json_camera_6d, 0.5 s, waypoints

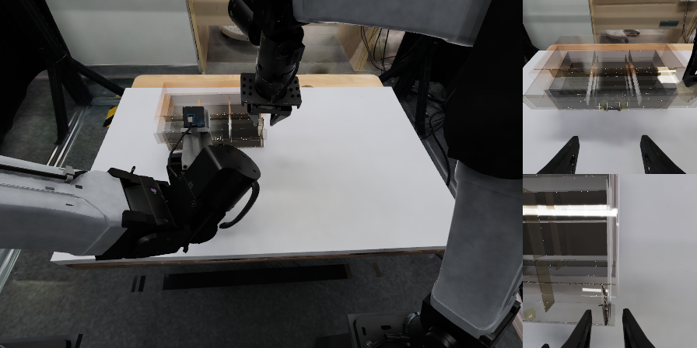R 5 -109 501, -13 43 90, 99 1 14, 31. L -100 -36 465, -10 -53 84, 100 -4 9, 59. Camera 460, 3 -57 -82
{"right": {"position": [0.005, -0.109, 0.501], "rotation": [-0.048, -0.904, 0.424, 0.991, 0.011, 0.137], "gripper": 0.031}, "left": {"position": [-0.100, -0.036, 0.465], "rotation": [0.013, -0.848, -0.530, 0.995, -0.040, 0.090], "gripper": 0.059}}

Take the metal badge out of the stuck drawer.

{"right": {"position": [0.003, -0.114, 0.500], "rotation": [-0.044, -0.915, 0.400, 0.988, 0.018, 0.150], "gripper": 0.031}, "left": {"position": [-0.100, -0.036, 0.465], "rotation": [0.013, -0.849, -0.529, 0.995, -0.039, 0.088], "gripper": 0.058}}
